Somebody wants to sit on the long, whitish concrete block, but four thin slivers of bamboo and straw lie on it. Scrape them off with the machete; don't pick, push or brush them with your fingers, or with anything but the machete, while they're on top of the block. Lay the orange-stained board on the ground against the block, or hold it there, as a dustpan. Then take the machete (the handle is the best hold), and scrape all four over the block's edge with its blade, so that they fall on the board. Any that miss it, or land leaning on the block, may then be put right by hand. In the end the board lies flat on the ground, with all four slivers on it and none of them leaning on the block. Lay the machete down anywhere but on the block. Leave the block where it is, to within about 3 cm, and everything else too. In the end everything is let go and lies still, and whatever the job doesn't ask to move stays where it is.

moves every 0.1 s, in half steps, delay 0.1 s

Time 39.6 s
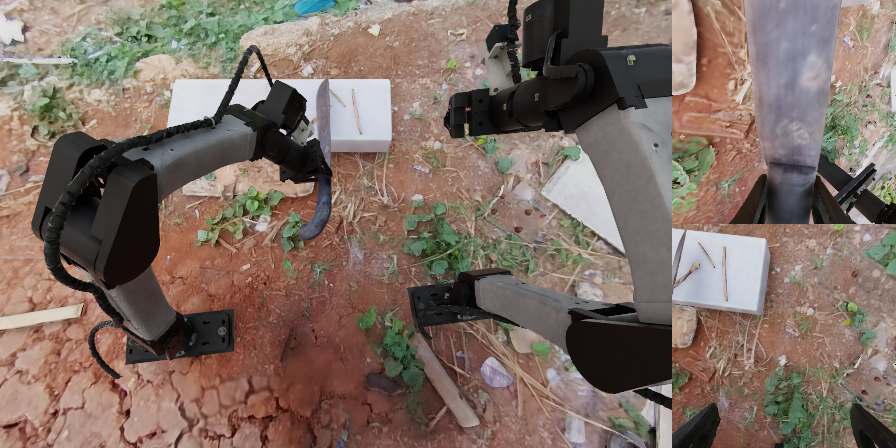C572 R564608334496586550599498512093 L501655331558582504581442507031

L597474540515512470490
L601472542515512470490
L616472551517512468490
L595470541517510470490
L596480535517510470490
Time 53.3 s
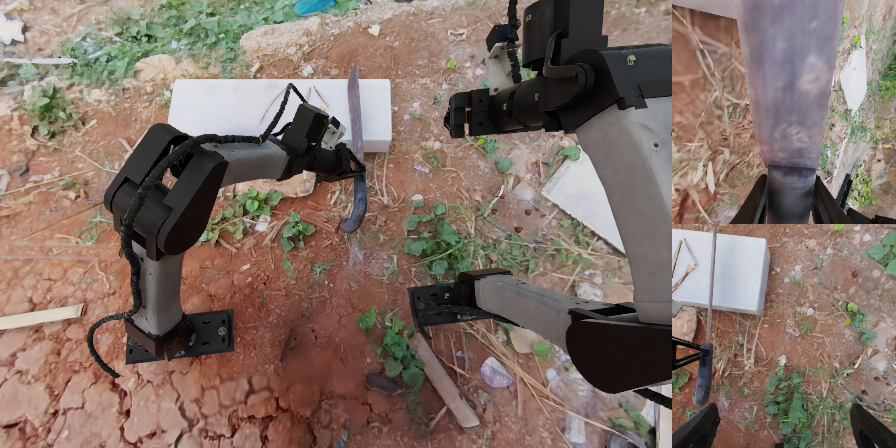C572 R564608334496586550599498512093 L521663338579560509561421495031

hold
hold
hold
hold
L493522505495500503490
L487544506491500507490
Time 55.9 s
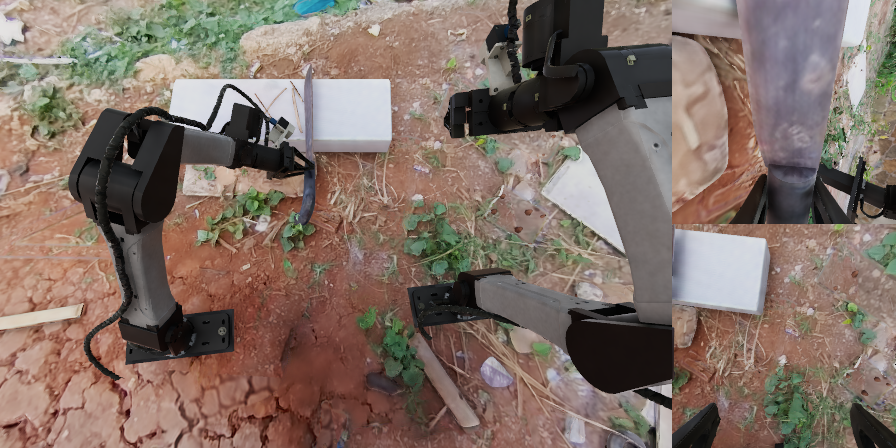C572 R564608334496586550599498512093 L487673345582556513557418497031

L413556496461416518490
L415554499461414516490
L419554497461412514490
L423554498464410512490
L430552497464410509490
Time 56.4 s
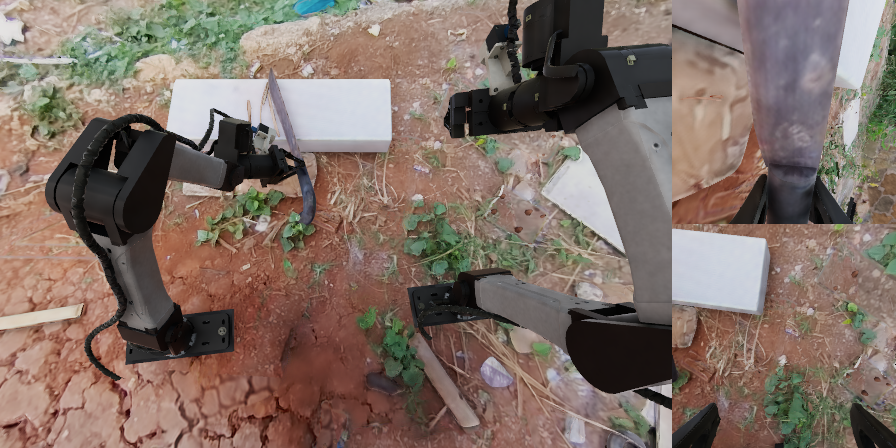C572 R564608334496586550599498512093 L483673346575557533556418513031

L430550495467410507490
L428550493467410505490
L427548490465408501490
L425548486466410499490
L426548480468412497490
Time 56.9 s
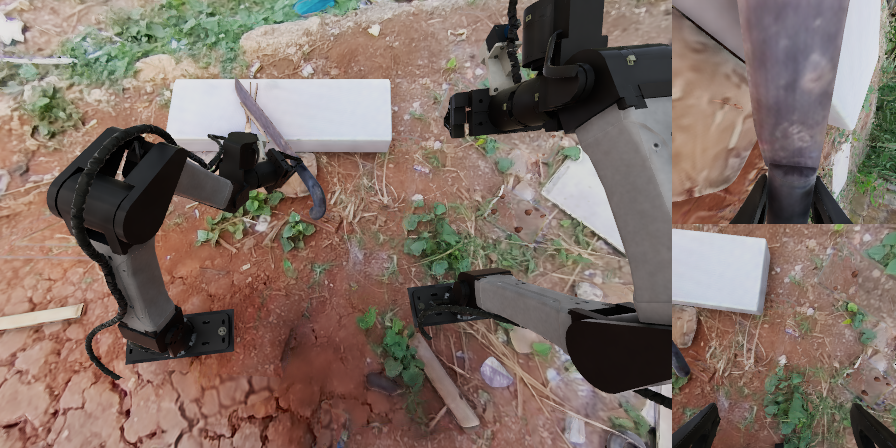C572 R564608334496586550599498512093 L481673348561557556548418531031

L423548462471422502490
L419546447475430504490
L417534434483442503490
L421518435494454501490
L428486446505462497490
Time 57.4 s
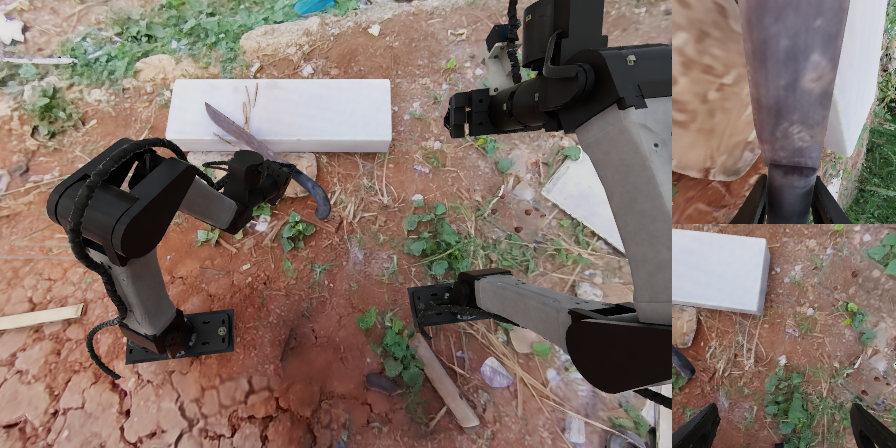C572 R564608334496586550599498512093 L476675343545558567538419545031

L436458459513466492490
L449420478524470488490
L462384500541476486490
L473392518540480488490
L476422523532480491490
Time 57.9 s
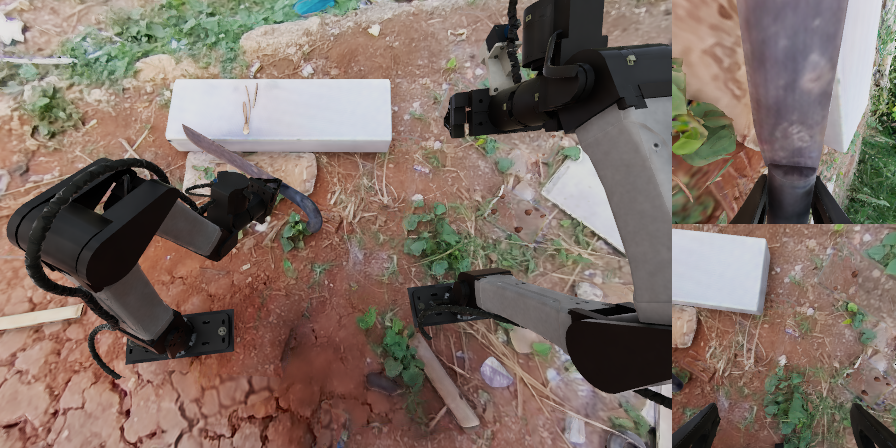C572 R564608334496586550599498512093 L469669333541555573531417546031

L473458516519482495490
L471478506510482500490
L471482504510482500490
L473482504510484500490
L475482506510484500490
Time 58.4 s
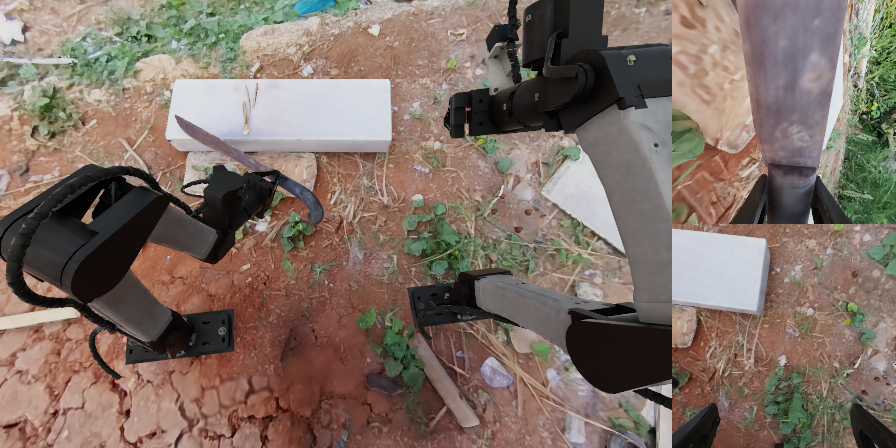C572 R564608334496586550599498512093 L469664334541549577528413541031

L482478511510488500490
L490478513508492499490
L495486507506496499490
hold
L500506498
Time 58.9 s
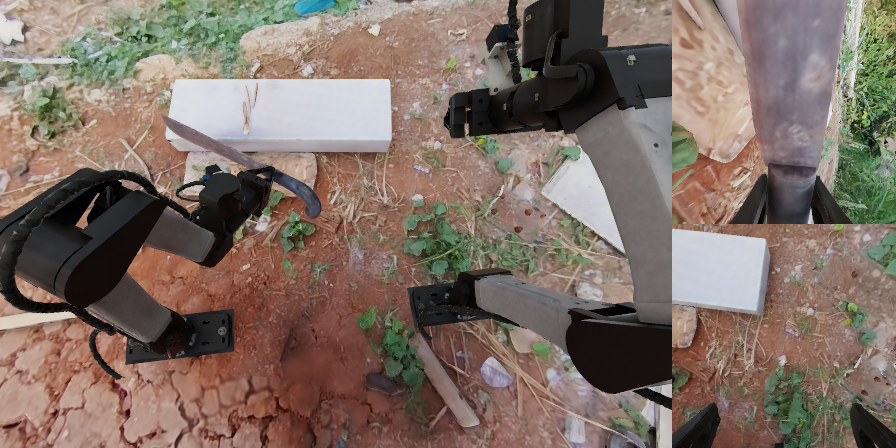C572 R564608334496586550599498512093 L467661336536544582525410537031

L501510496
L501512496
L501512496
L501510496
L501510496
L501510496
L501510496
L501510496
L510508504495518505490
L516508513495534507490
L523504522494546509490
L532494529496554510490
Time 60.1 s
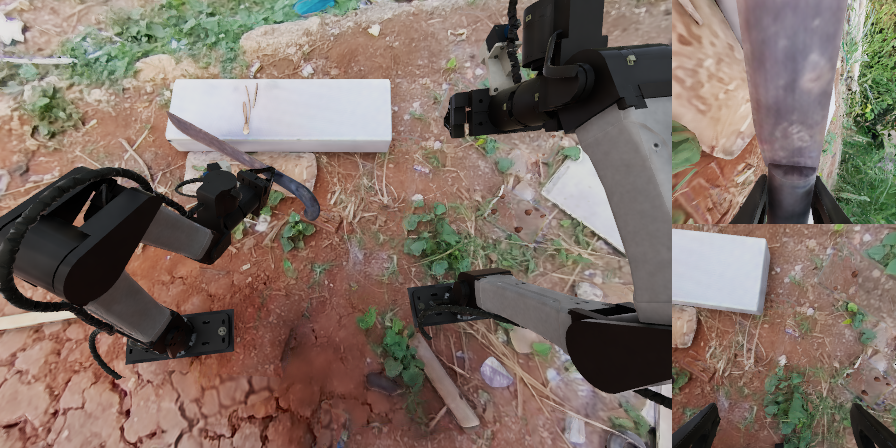C572 R564608334496586550599498512093 L467662336542546578528412537031

L540492527498560512490
L544496519496564512490
L543504513494564511490
L539508508492564511490
L538508506490566511490
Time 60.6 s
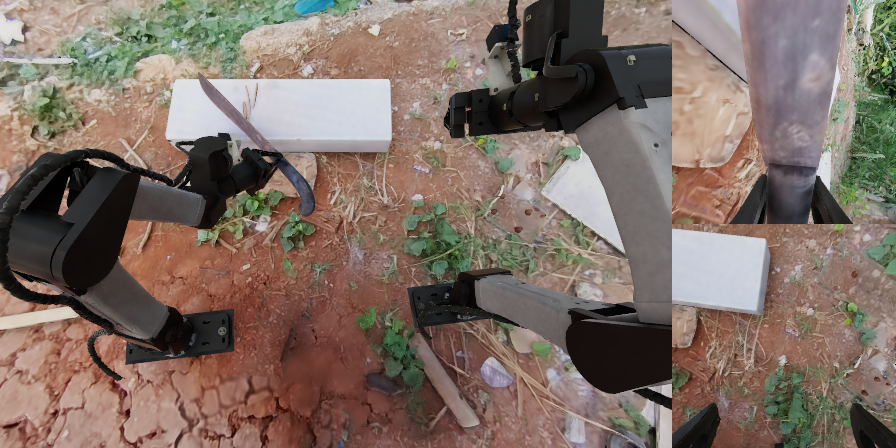C572 R564608334496586550599498512093 L472660344560550563543414527031

L538504506490566511490
L538506504491566509490
L536510500491566509490
L534524491487566508490
L532536487483564507490
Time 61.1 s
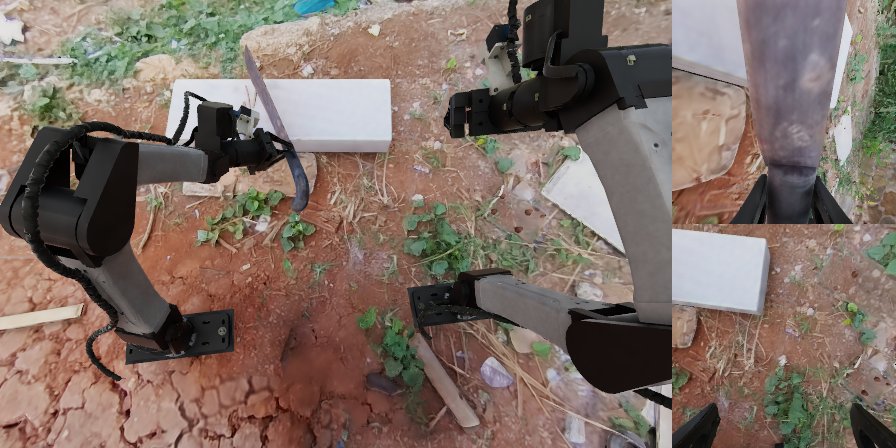C572 R564608334496586550599498512093 L478661352573556539557419511031

L516548478477550504490
L503554470473536502490
L484550461470522497490
L471544465468514495490
L464532470471510491490
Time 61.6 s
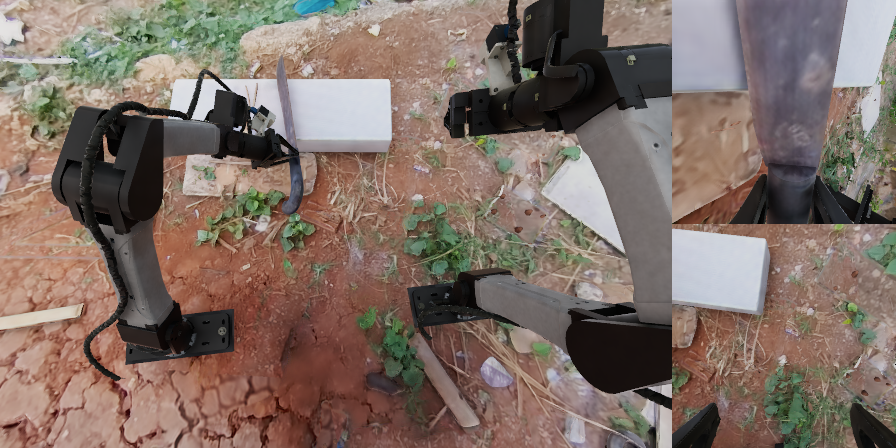C572 R564608334496586550599498512093 L478672353574565518565424503031

L454534470469506491490
L443546467464500494490
L431556463460494500490
L420558457452484507490
L408560453447472514490
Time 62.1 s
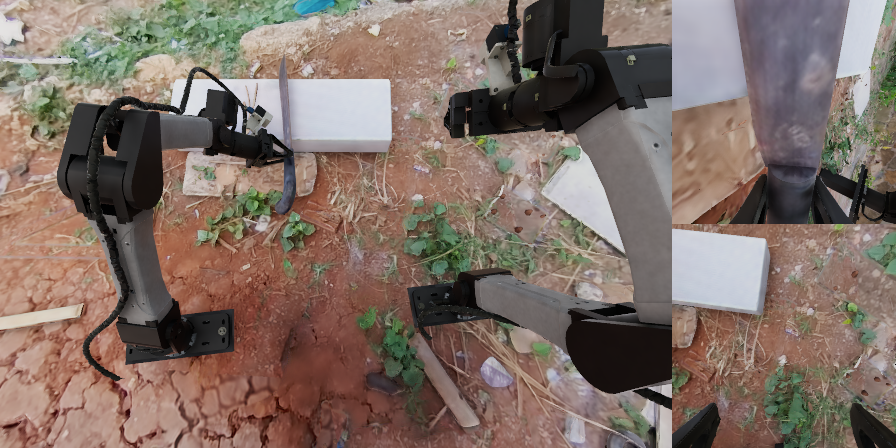C572 R564608334496586550599498512093 L475673353581558512558419497031

L405558459447458516490
L409560463447448516490
L418556465447440516490
L422556469447434516490
L430554471449430512490
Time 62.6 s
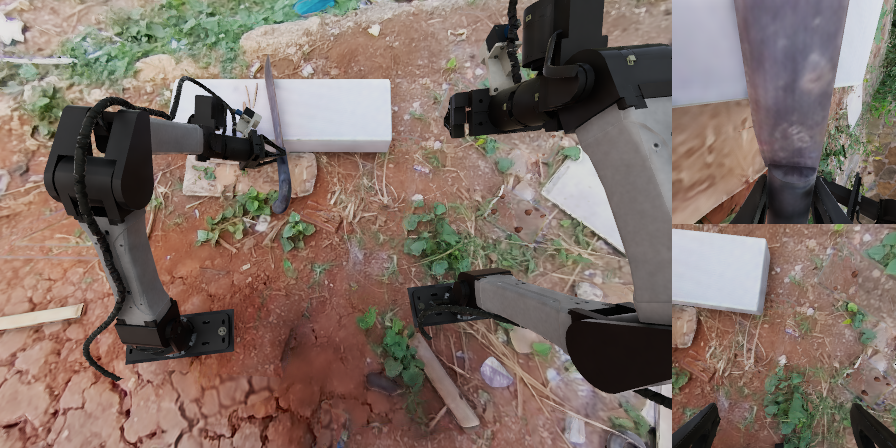C572 R564608334496586550599498512093 L470673354580556523556418505031

L438554470450430510490
L444552471452430509490
L452552470454430507490
L460552469457430505490
L467552468457432503490
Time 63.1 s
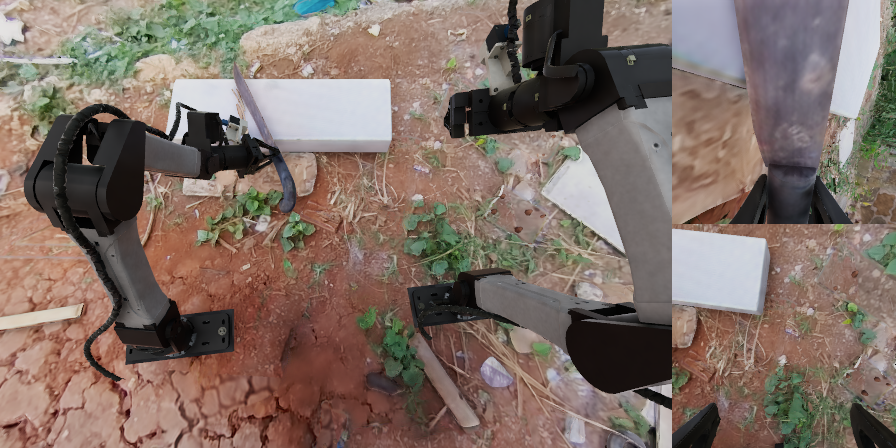C572 R564608334496586550599498512093 L467673355572556541553418520031

L470550469460434500490
L470548469460434498490
L470548471460436496490
L472546473460436496490
L470548469464440496490
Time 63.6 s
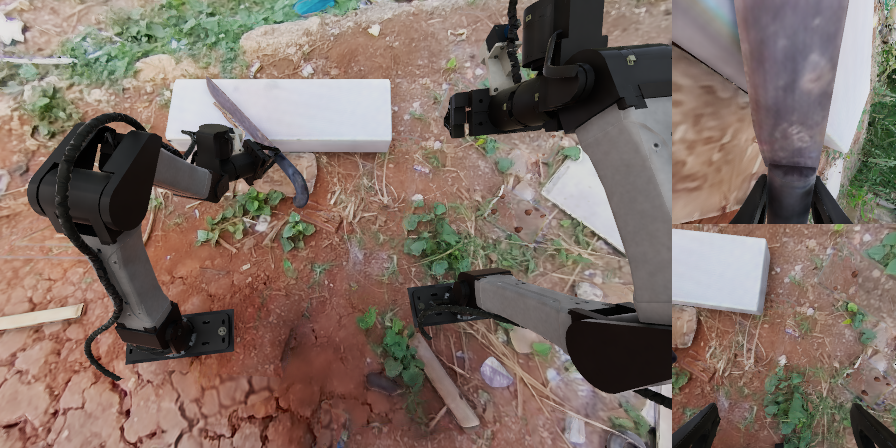C572 R564608334496586550599498512093 L467673355558555560543417535031

L465548462466442499490
L460548445469450501490
L456546432471454504490
L453540424475464504490
L453532424479472503490
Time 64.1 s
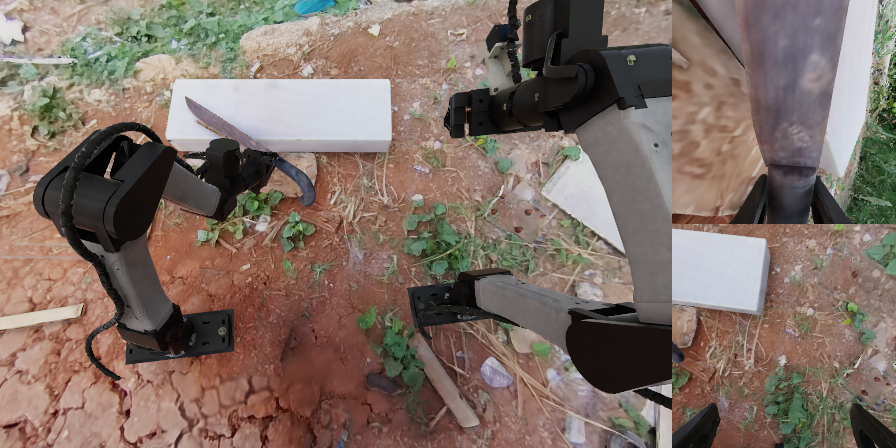C572 R564608334496586550599498512093 L465675351543557570535418545031

L456516430488478500490
L461500439494482497490
L469468453507484493490
L478432474524488490490
L486388500541492486490
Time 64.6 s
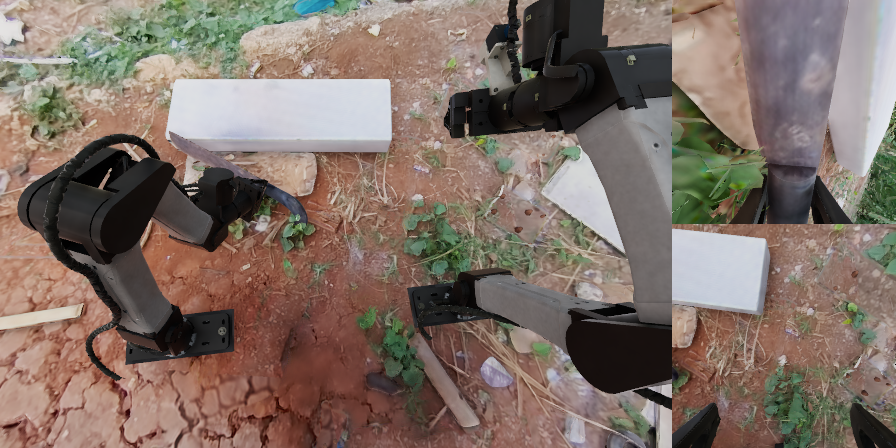C572 R564608334496586550599498512093 L458680334535564568533423555031

L493362517549494485490
L496384526541494486490
L496420526530496491490
L495458519515496494490
L494478509507496497490
